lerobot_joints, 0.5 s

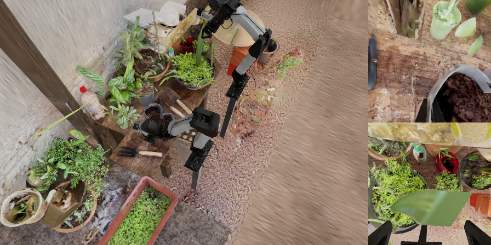R joints -12 76 97 -84 -7 -11, 273 -307 314, 47 3 -88, 2 -100 -2, 95. L joints 17 78 28 0 12 -4, 320 329 56, 66 -2 -75, 19 -96 20, 7. Camera -176 762 1361, 23 -41 -88, -87 -49 0
{"right_j1.pos": -11.6, "right_j2.pos": 75.7, "right_j3.pos": 96.7, "right_j4.pos": -83.6, "right_j5.pos": -6.5, "right_j6.pos": -11.3, "right_grip.pos": 100, "left_j1.pos": 16.6, "left_j2.pos": 77.8, "left_j3.pos": 28.2, "left_j4.pos": -0.2, "left_j5.pos": 12.4, "left_j6.pos": -3.6, "left_grip.pos": 8}

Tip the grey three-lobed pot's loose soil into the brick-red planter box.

{"right_j1.pos": -11.6, "right_j2.pos": 75.7, "right_j3.pos": 96.7, "right_j4.pos": -83.6, "right_j5.pos": -6.5, "right_j6.pos": -11.3, "right_grip.pos": 100, "left_j1.pos": 18.2, "left_j2.pos": 67.8, "left_j3.pos": 32.0, "left_j4.pos": -15.6, "left_j5.pos": 13.7, "left_j6.pos": -2.5, "left_grip.pos": 0}
